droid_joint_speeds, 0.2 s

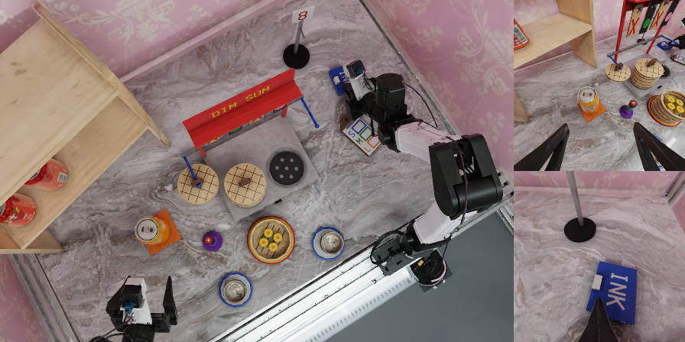R joints -15 105 42 23 -15 -12, 430 -380 46, 79 4 -61, 6 -100 0, 0. L joints 14 42 43 -42 38 28, 241 260 237, 73 -45 -51, -53 -85 -1, 79. Camera 186 39 1144, 15 -9 -98, -51 -86 0

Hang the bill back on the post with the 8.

[-0.01, -0.24, -0.08, -0.13, -0.01, -0.01, 1.00, -0.02, -0.01, 0.00, 0.00, 0.00, -0.01, 0.15]
